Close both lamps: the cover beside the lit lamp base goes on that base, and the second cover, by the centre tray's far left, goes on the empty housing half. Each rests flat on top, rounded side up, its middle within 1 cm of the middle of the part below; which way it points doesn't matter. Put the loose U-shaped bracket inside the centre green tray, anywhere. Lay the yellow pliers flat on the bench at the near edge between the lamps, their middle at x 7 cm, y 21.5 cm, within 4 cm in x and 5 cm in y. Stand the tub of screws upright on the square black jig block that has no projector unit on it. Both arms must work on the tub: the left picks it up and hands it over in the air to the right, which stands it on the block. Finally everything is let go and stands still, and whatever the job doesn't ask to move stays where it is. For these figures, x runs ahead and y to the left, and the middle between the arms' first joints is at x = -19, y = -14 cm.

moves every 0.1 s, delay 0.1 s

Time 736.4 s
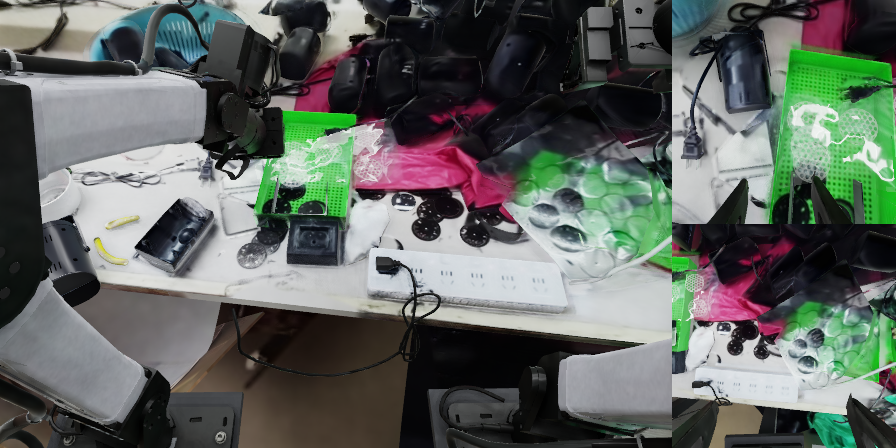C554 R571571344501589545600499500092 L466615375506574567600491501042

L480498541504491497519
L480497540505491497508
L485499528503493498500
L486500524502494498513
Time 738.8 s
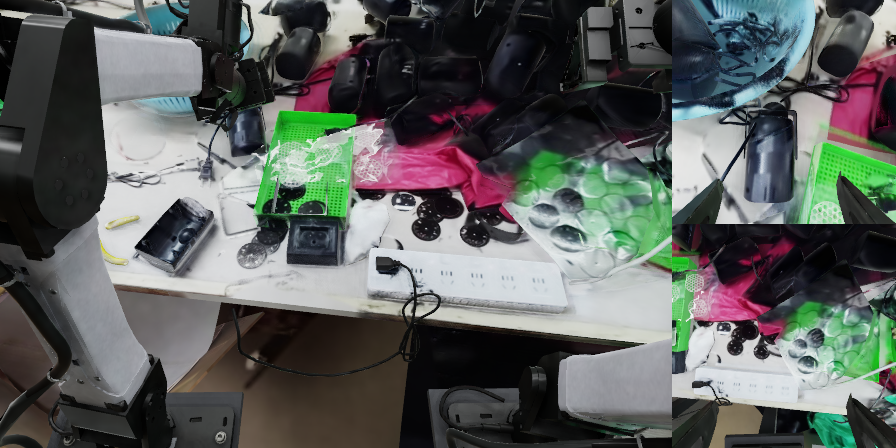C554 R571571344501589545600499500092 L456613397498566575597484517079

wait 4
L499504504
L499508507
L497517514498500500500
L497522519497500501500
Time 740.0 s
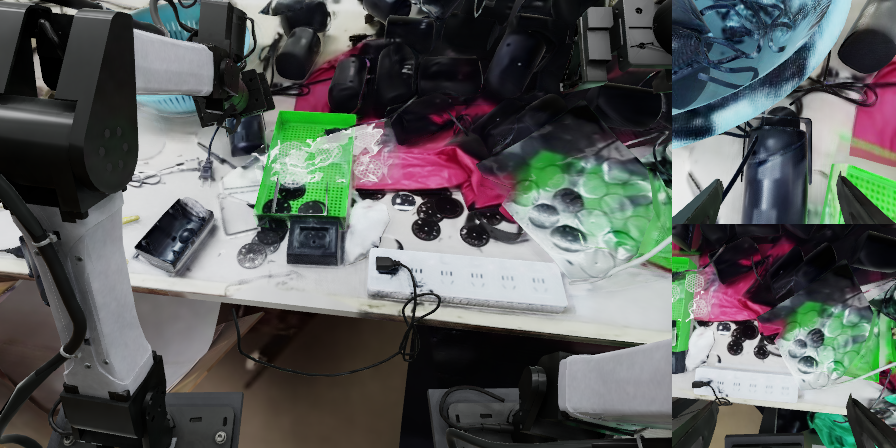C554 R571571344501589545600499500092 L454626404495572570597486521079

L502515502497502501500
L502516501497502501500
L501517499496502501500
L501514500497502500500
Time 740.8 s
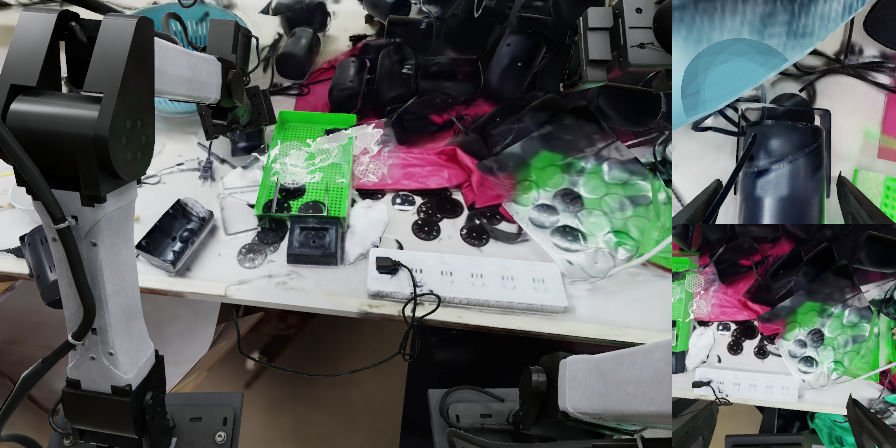C554 R571571344501589545600499500092 L454634404495576565597488521079

L502508500
L502508500
L502506499
L502504499
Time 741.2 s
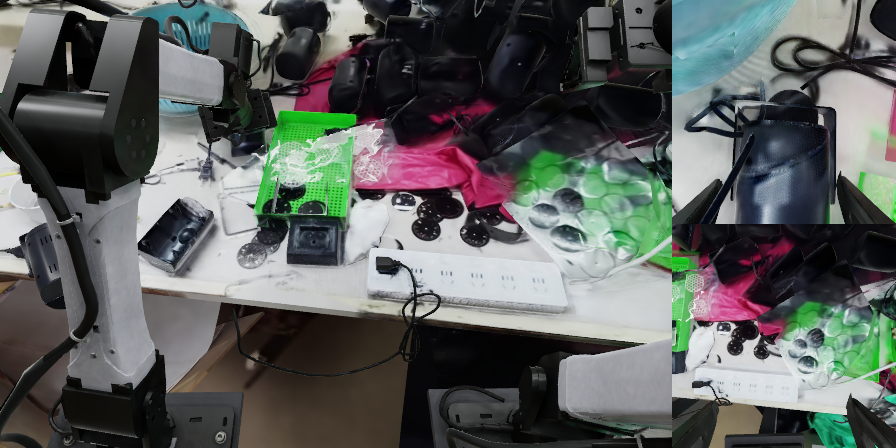C554 R571571344501589545600499500092 L454636404495577564597489521079

L502502500
L502503500
L502502500
L502502500
L502502499
L502502499
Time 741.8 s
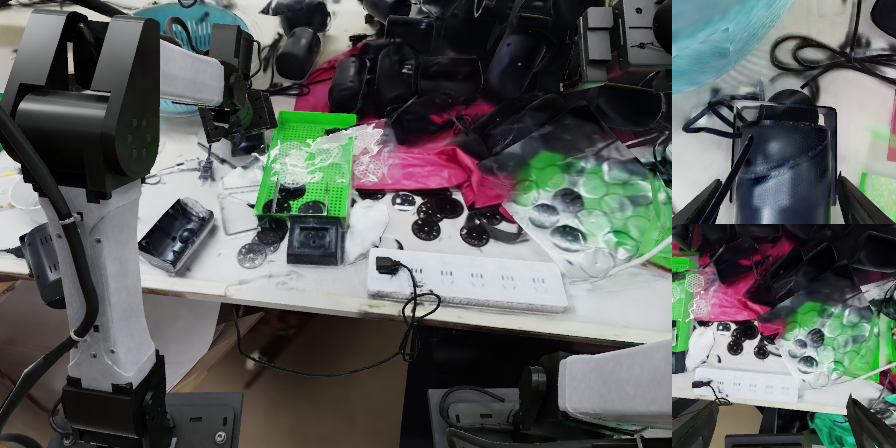C554 R571571344501589545600499500092 L454636405495576564597489520079

L502503498
L501503498
L501503498
L501503498
L501502498
L501502498499500500492
L501502498499500500492
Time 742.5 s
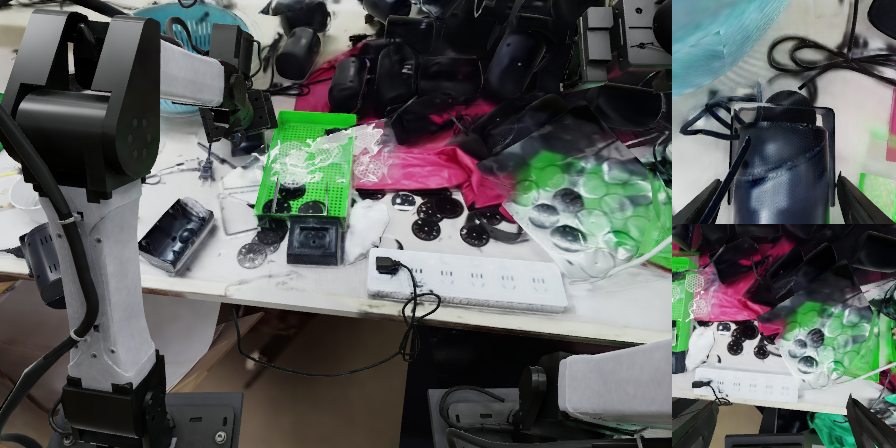C554 R571571344501589545600499500092 L454636405495576564597489520074

L501502498499500500484
L501502498499500500484
L501502498499500500484
L500502498499499500492
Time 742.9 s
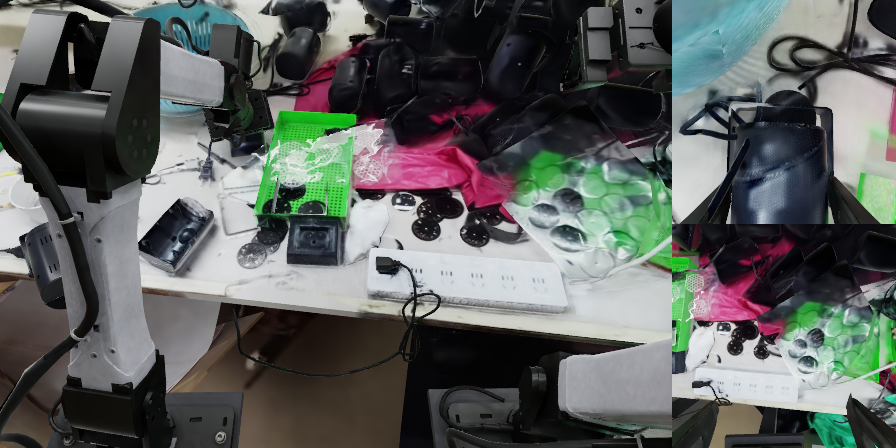C554 R571571344501589545600499500092 L454636405496576564597489520066

L500502498499499500492
L500502498499499500492
L499501499
L499501499
L499501499
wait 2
L501494498501500500490
L503488496503500500490
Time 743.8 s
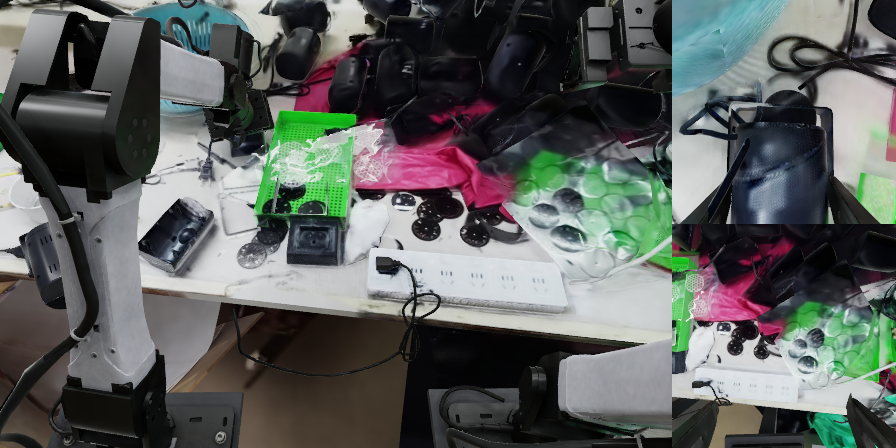C554 R571571344501589545600499500092 L454636405496576564597489520066

L503476492505500499490
L502465487507500499490
L506452484510501499490
L509438484514501498490
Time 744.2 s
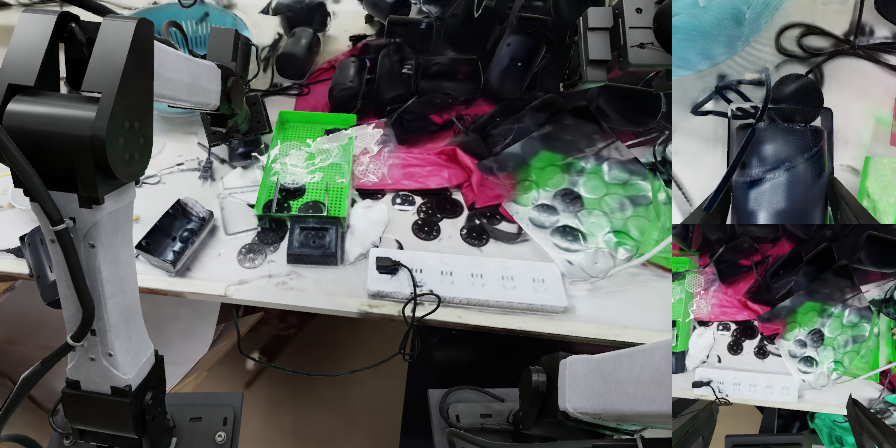C554 R571571344501589545600499500092 L454635399495578563597489521066

L506435480516504499490
L499439477515506500490
L495450476512507501490
L493461474509512502490
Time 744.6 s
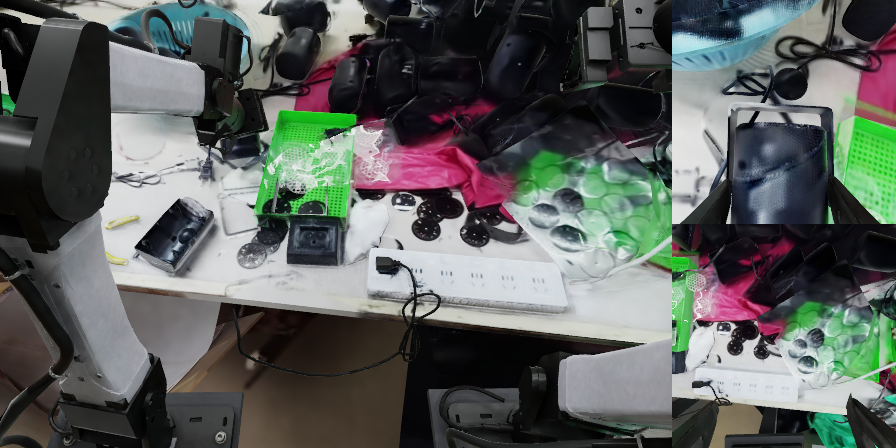C554 R571571344501589545600499500092 L454622389497572569598488517066

L491468470508516502490
L487471469508518503490
L486472469508519503490
L488473469508521503490
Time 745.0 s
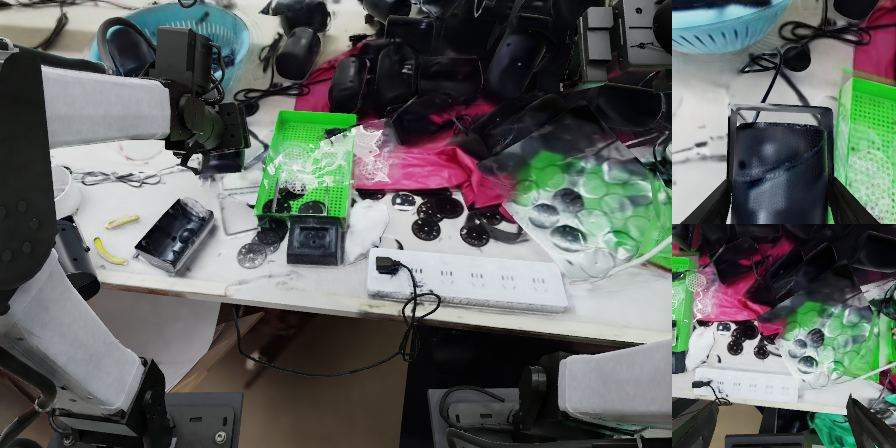C554 R571571344501589545600499500092 L449619377504572569599490504066

L490475468508521504490
L490478466508522504490
L491480466508523504490
L491481467508523504490
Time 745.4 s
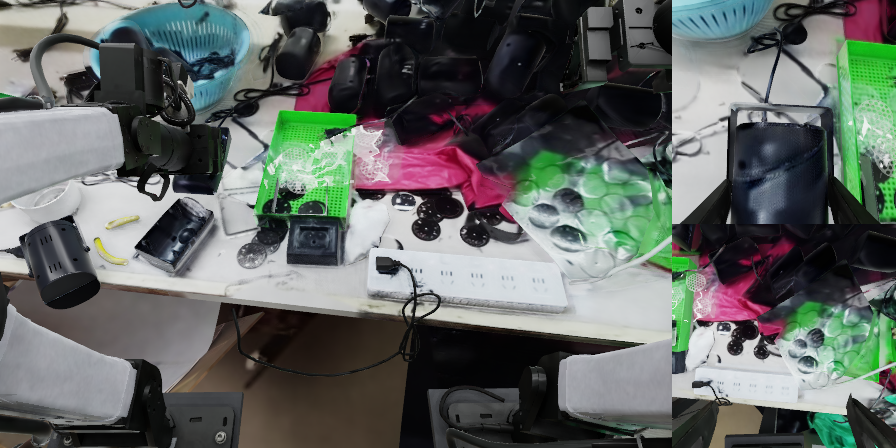C554 R571571344501589545600499500092 L443617364514573567599492489066

L492483467508523504490
L493485467509524504490
L493486468509524504490
L496492474508522503490
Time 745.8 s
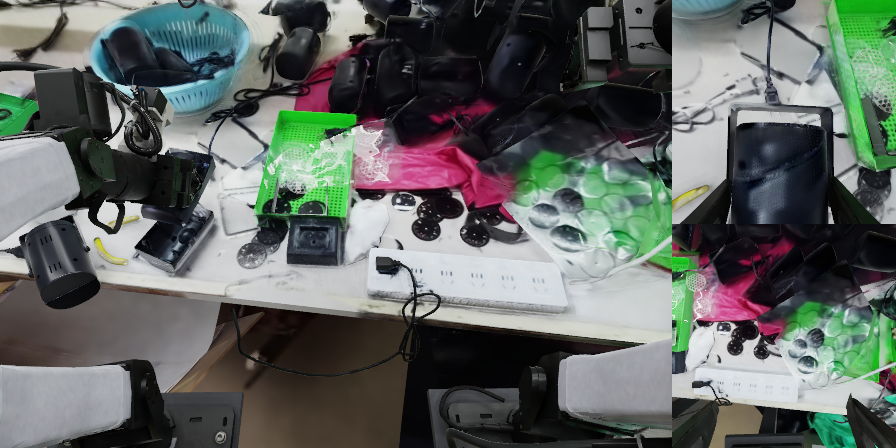C554 R571571344501589545600499500092 L437618351523575562596493473066

L499496481507520502490
L501499485506517501490
L502495492506513501490
L503497499505510500490
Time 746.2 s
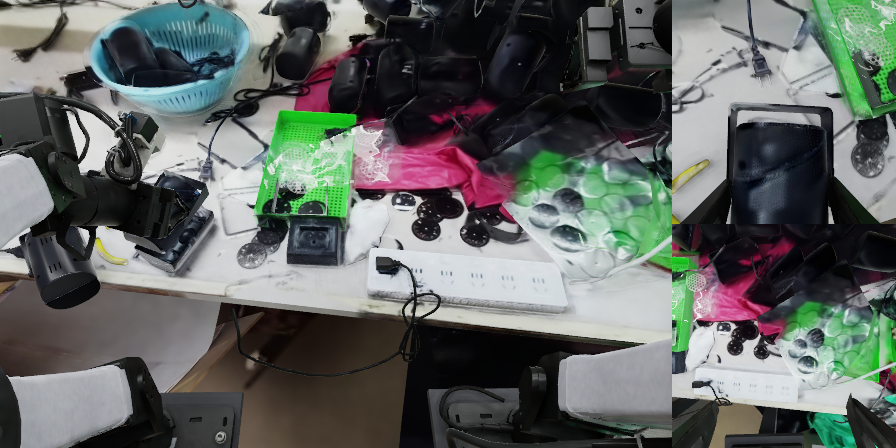C554 R571571344501589545600499500092 L436621345531576557592492461066

L503499503504507499490
L503502503502505498490
L502500504503503498490
L501499504503503498490
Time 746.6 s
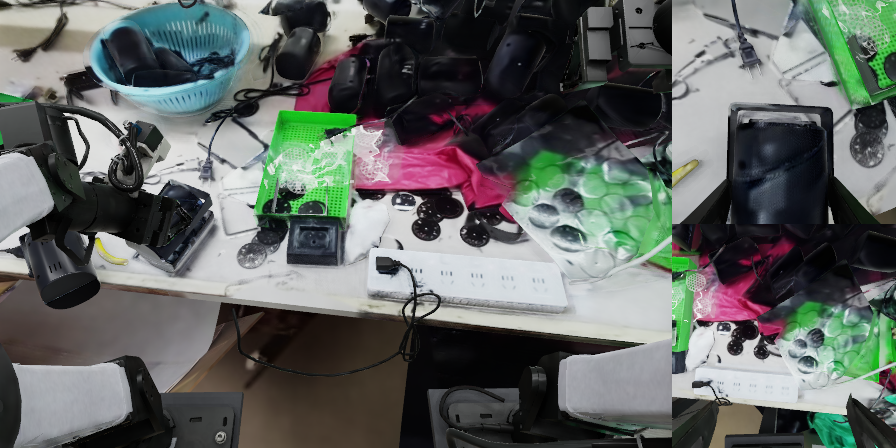C554 R571571344501589545600499500092 L436624344534578553590490458066

L501499504503503498490
L501499504503503498490
L501498504503502498490
L501495505504502498490
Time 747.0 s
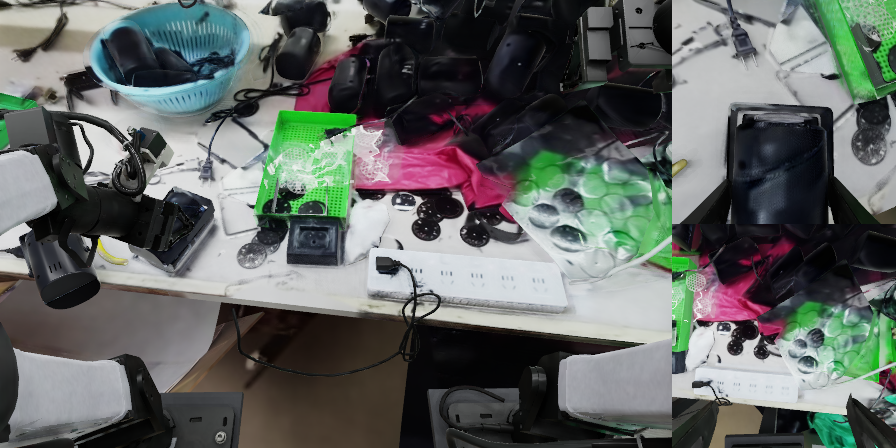C554 R571571344501589545600499500092 L437627343535579550590487458066

L501493505505502499490
L501493505505502499490
L501493505505502499490
L501492505505502499490
L501492505505502499490
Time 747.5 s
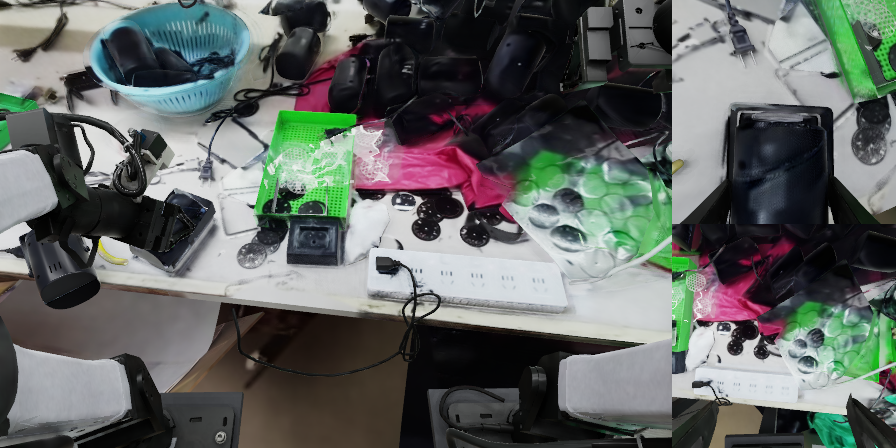C554 R571571344501589545600499500092 L437627344536579550589486457066

L500493505505502500490
L500493505505501500490
L500495503503501500490
L500496501
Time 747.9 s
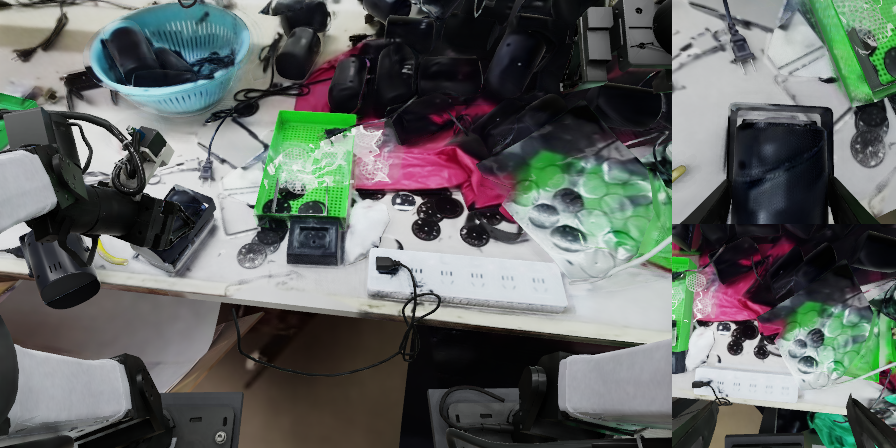C554 R571571344501589545600499500092 L437626345537577551589487456066

L500497501
L499497501
L499498501
hold
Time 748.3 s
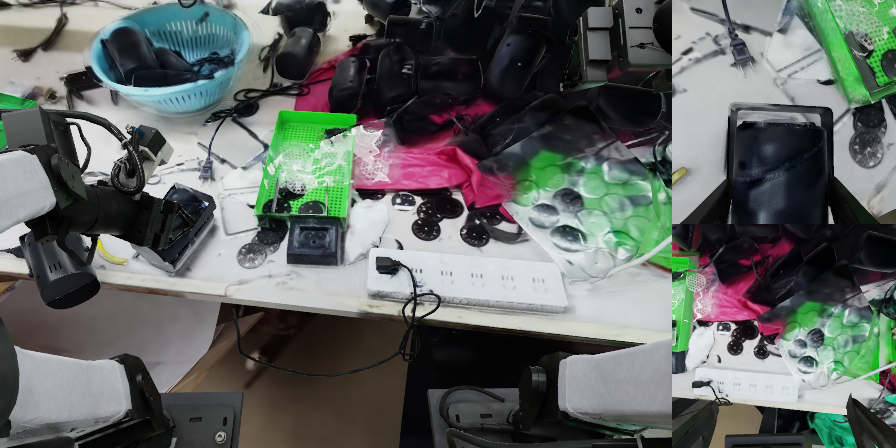C554 R571571344501589545600499500092 L437626345537577552589487455066

hold
L499502501
L500505500
L500505500
L501506498499500500527
L501506497499500499527
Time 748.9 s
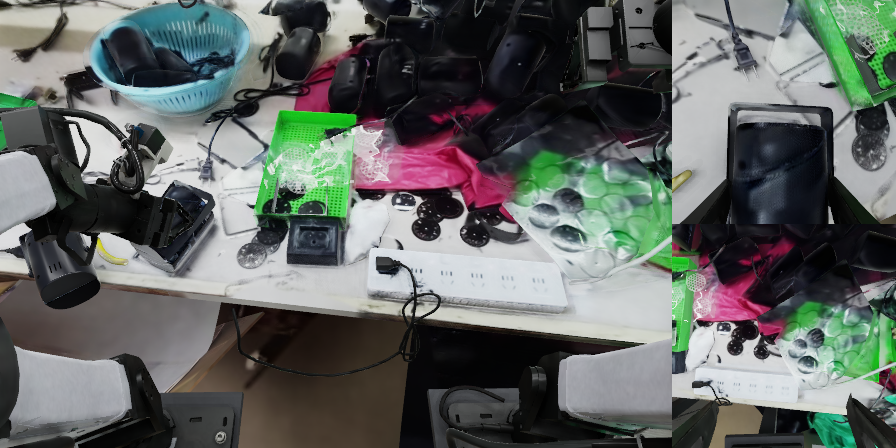C554 R571571344501589545600499500092 L437625346537576553589488455083

L501506497499499499516
L501506496
L501506496
L501504498
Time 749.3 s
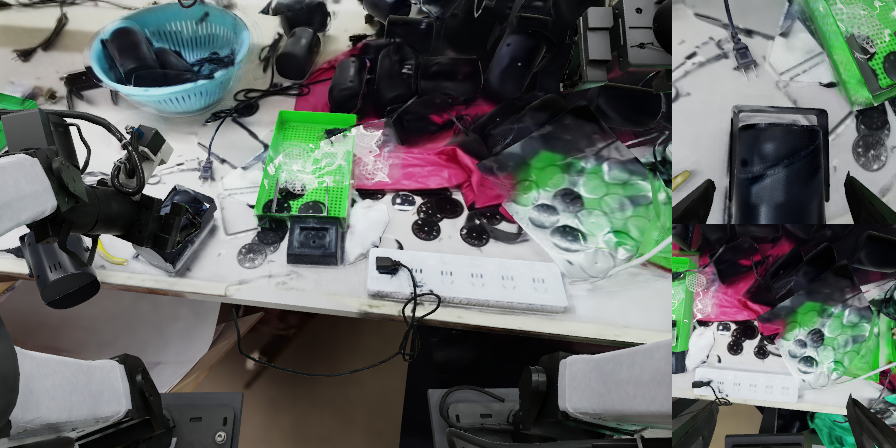C554 R571571344501589545600499500092 L437626345537576553589488455091

L500503499
L500502499
L500502499
hold
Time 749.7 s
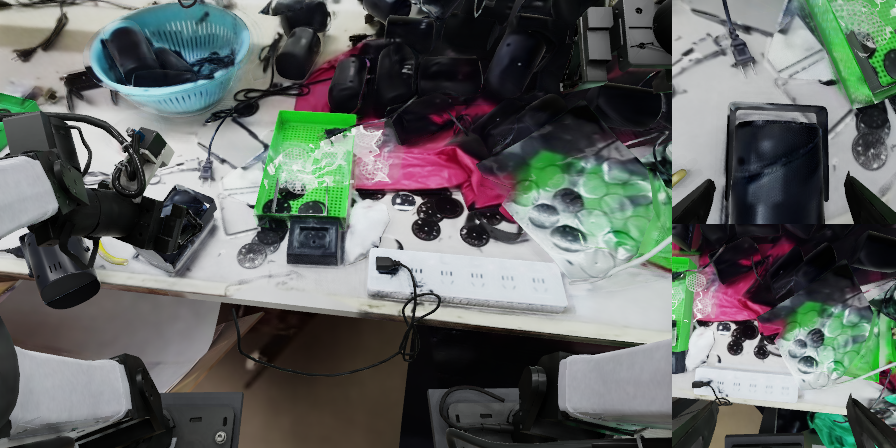C554 R571571344501589545600499500092 L437627345537576553589488455091

hold
hold
L499494501502500502500
L499488501504500503500
L498473502509500505500
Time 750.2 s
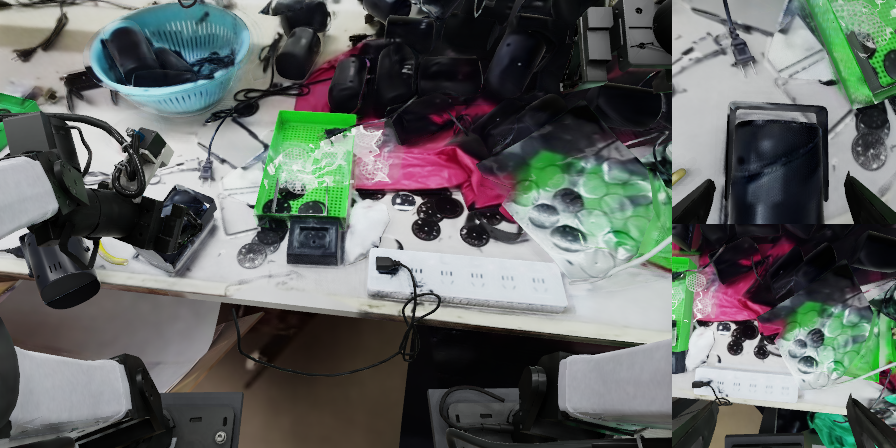C554 R571571344501589545600499500092 L437625345537575554589489456091

L498462503513500506500
L484462506511495506494
L469465509507490504494
L457476512500485502489
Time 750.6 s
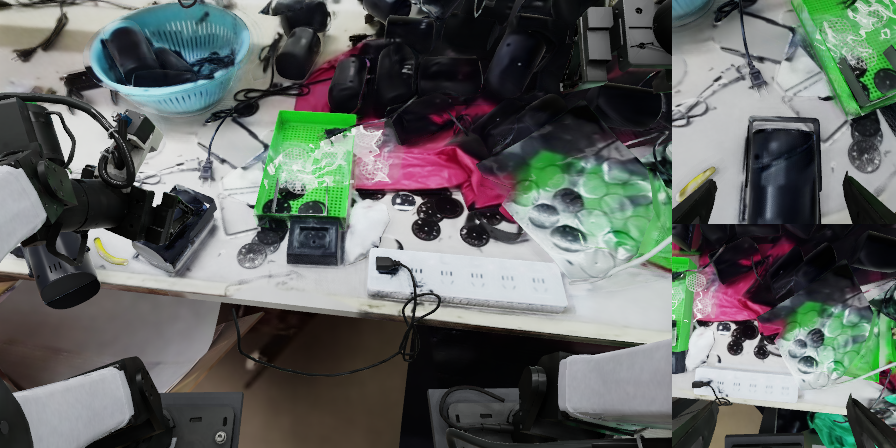C554 R571571344501589545600499500092 L433615345531571564591497459085

L454483514497484501491
L462492511495486500500
L461495509494485500492
L458493510494484500492
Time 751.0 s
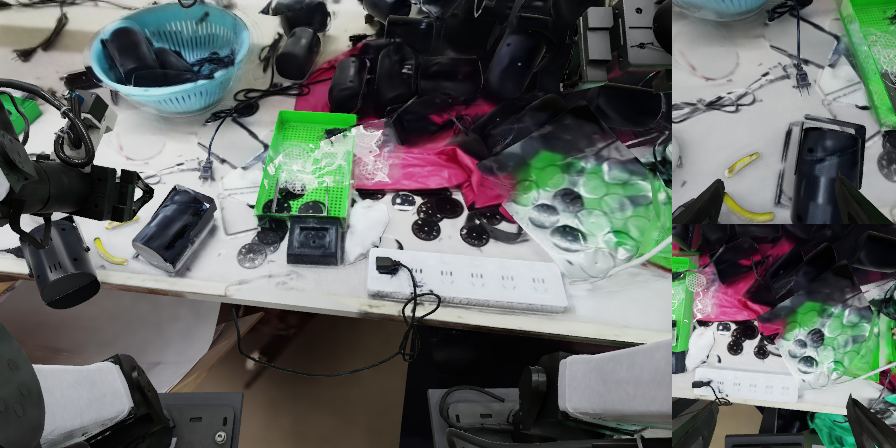C554 R571571344501589545600499500092 L419613348520574564597494476072

L462493510495486500500
L460494510494485500491
L457494509493484499492
L461494509494485500500
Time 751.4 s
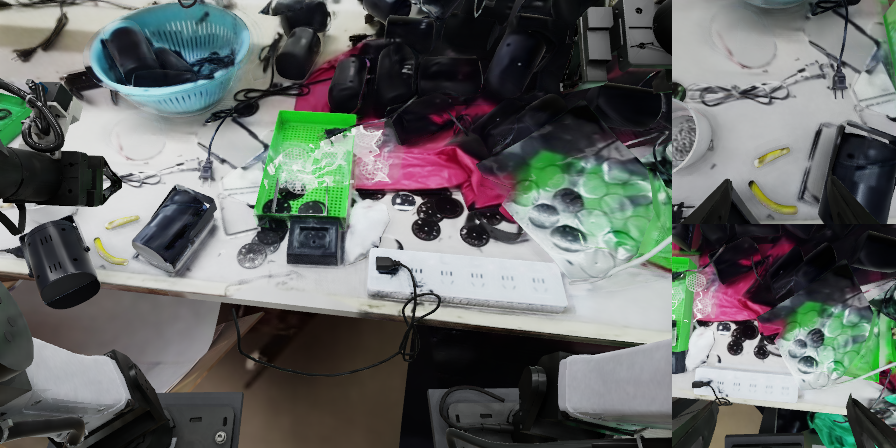C554 R571571344501589545600499500092 L409612350513578562599491490062

L460495509493484500491
L458495509492483500492
L460495508494485501500
L458495507494484501491
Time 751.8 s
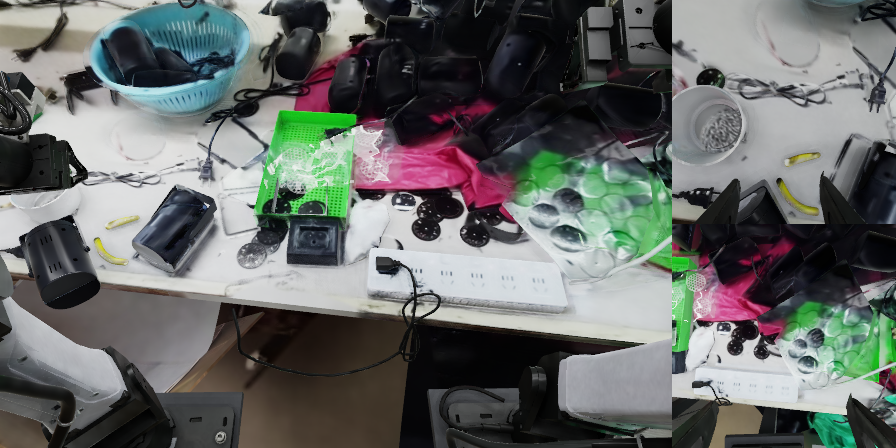C554 R571571344501589545600499500092 L398612352505582557599489507054

L457495507492483500492
L460496508493485500500
L459496507493484500491
L460496506493485500492
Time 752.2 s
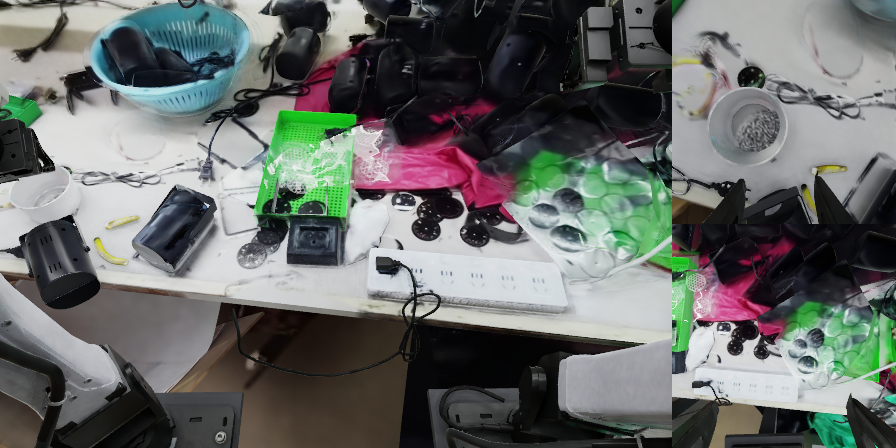C554 R571571344501589545600499500092 L387612353499586551597488522042

L460496507494485501500
L472497504496489501500
L476497503496491501494
L478497503496492501494
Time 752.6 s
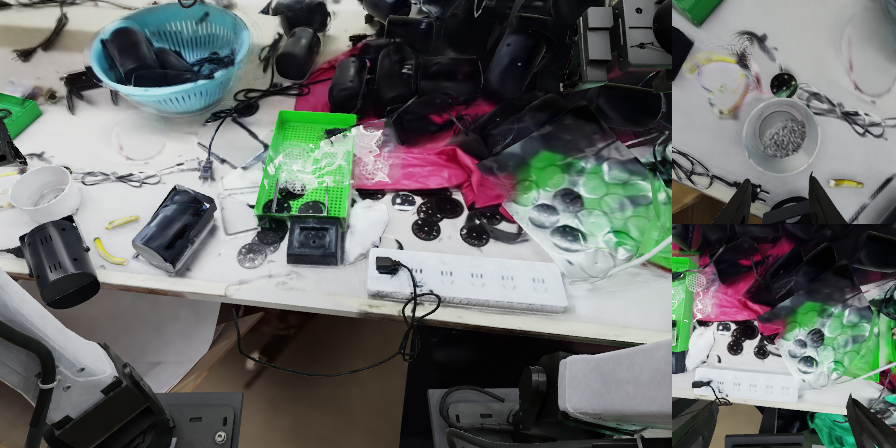C554 R571571344501589545600499500092 L379612354495589546593488534036

L476497504496492502500
L479498503496493501500
L481498502497494501500
L484498502498495502500
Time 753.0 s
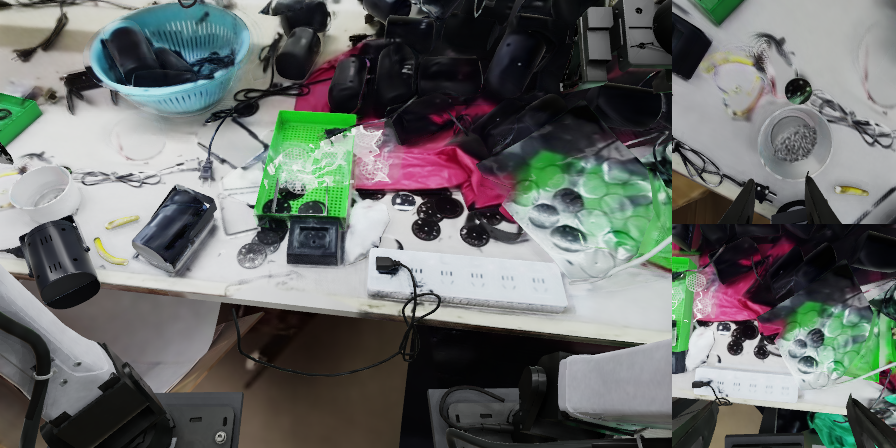C554 R571571344501589545600499500092 L373611356492590543591489541033

L486498501498495502500
L486498502497496501500
L485498502497495501500
L485499502497496501500
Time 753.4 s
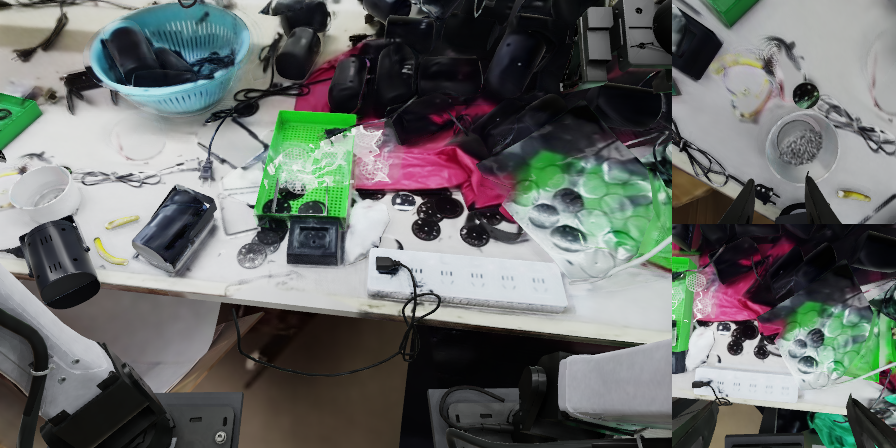C554 R571571344501589545600499500092 L371611356491591541589489544033

L488499501498497502500
L490499500498498502500
L492498500
L492498501
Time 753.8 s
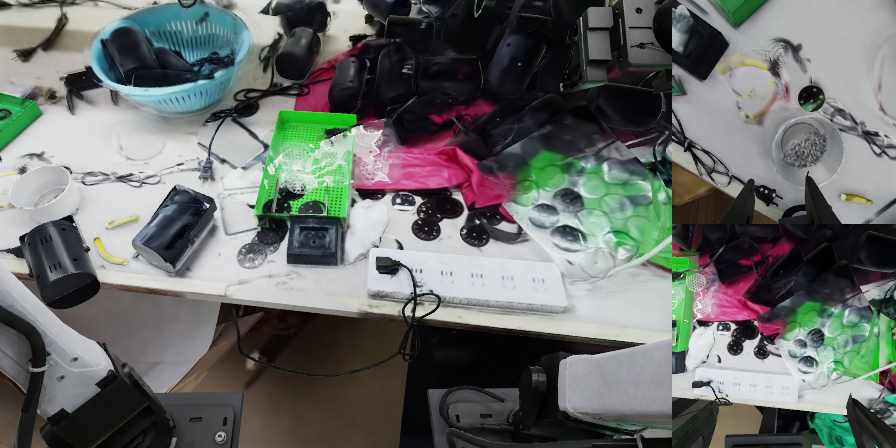C554 R571571344501589545600499500092 L370611356491591540589489545033

L493498501
L493499500
L495500500
L497500500
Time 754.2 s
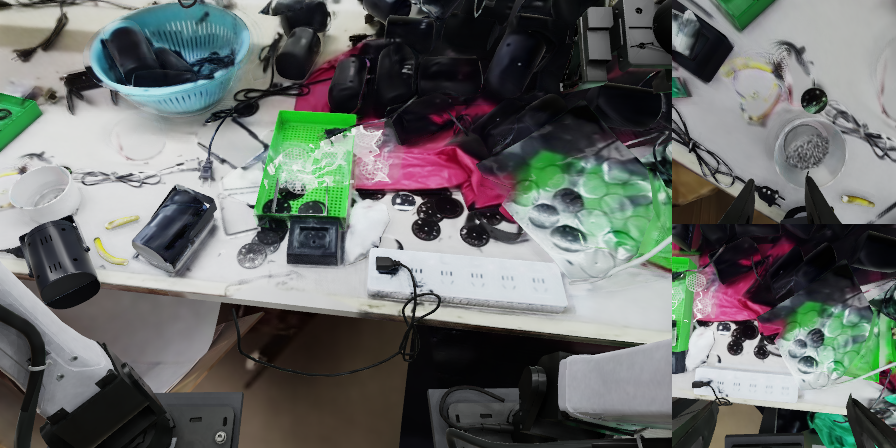C554 R571571344501589545600499500092 L369611356489591539588490546033

hold
hold
hold
hold
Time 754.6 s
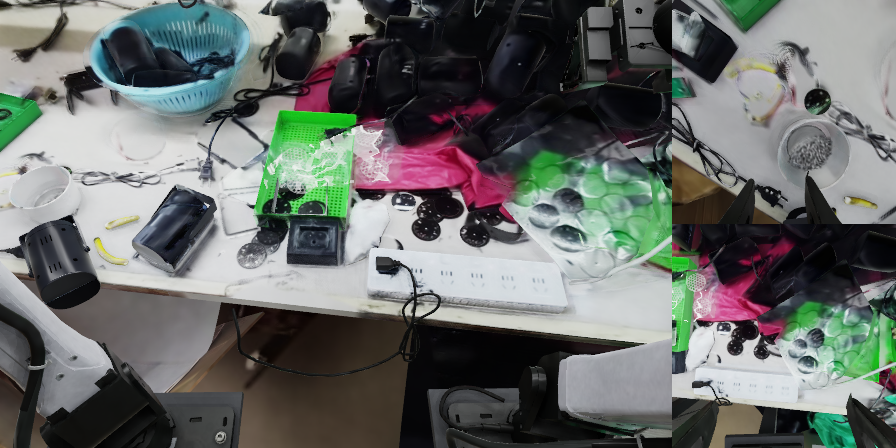C554 R571571344501589545600499500092 L368611356489591539588491546033

hold
L502506501500500499500
L503512502498501498500
L504523502496501496500
L505532502495501494500
L505533501494501494500
L505529501495501495500
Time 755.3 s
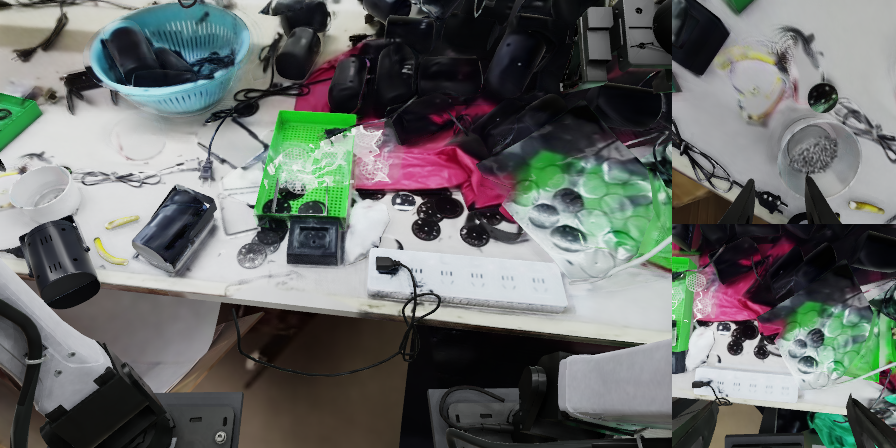C554 R571571344501589545600499500092 L369620356494594534588489547033

L505522502497501496500
L505517502498501497500
L505514502498501498500
L505514502498501498500
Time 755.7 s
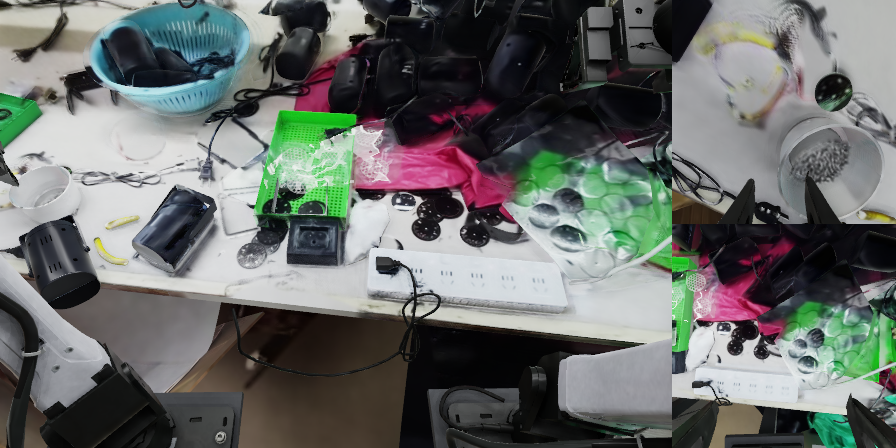C554 R571571344501589545600499500092 L369626355498596530587487548033

L505513502498501498500
L504512502
L504511502499501498500
L504511502499501498500
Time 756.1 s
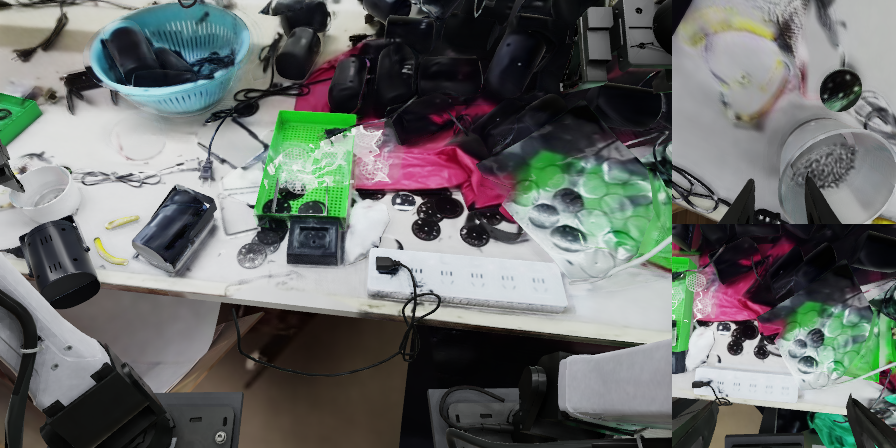C554 R571571344501589545600499500092 L369629355499596528587487548033

L505511502
L504507502
L504504503
L504503502
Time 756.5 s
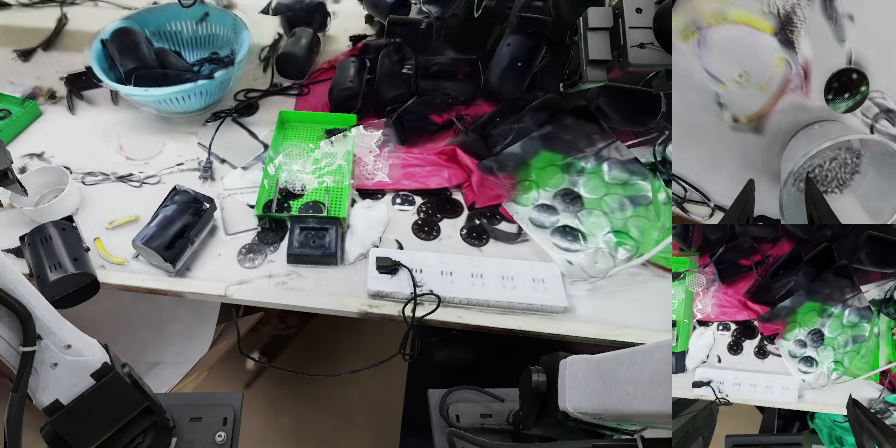C554 R571571344501589545600499500092 L369631355500596527587486548033

L504503502
L504503502
L504503502
L505504502
L505504501
L504504499
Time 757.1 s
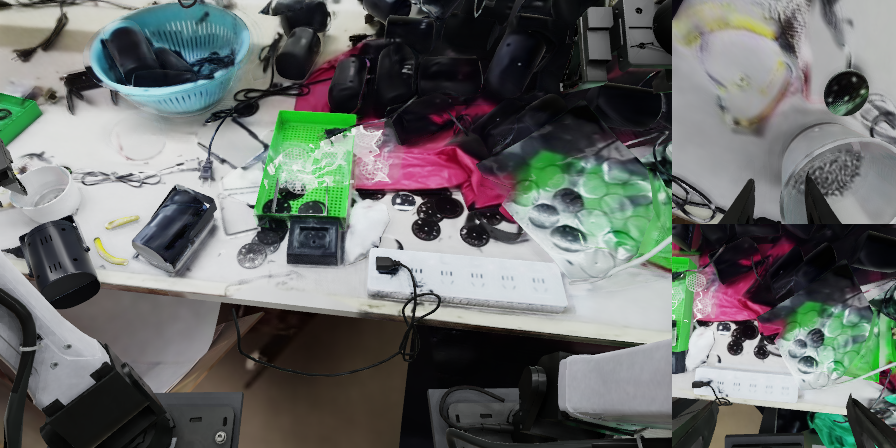C554 R571571344501589545600499500092 L369631356499596528587487548033

L504504499
L503502499
L502501500
hold
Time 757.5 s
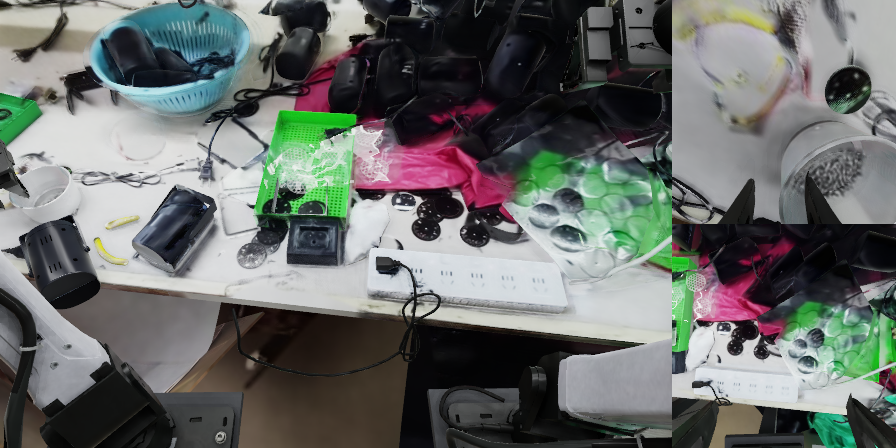C554 R571571344501589545600499500092 L369631355500596527587486548033

hold
hold
L501500500499500500467
L500500500499500500467
L500500500499500500490
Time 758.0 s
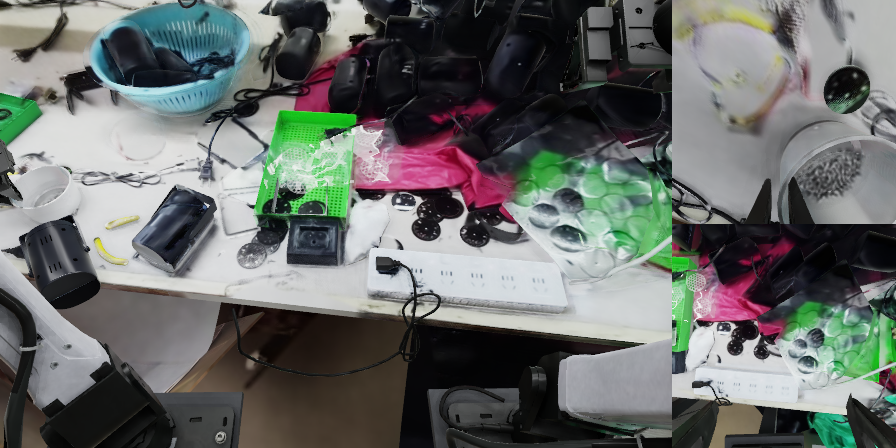C554 R571571344501589545600499500092 L370631355501596527587486548004

hold
hold
hold
hold
hold
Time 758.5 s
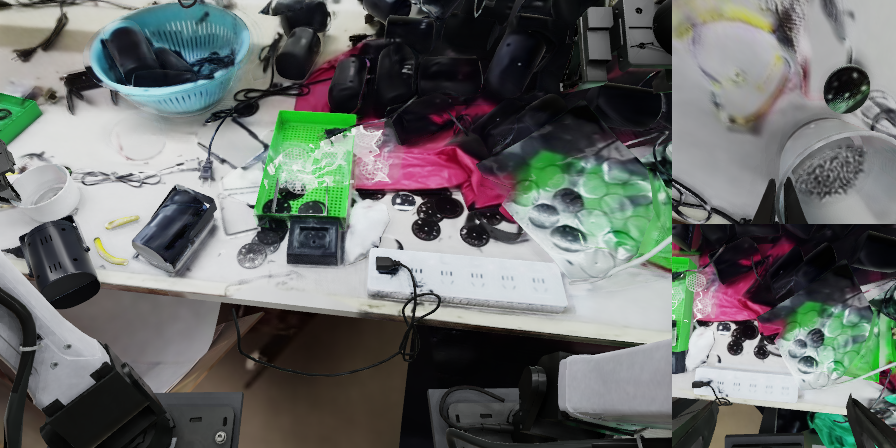C554 R571571344501589545600499500092 L370631355501596527587486548004

hold
hold
hold
hold
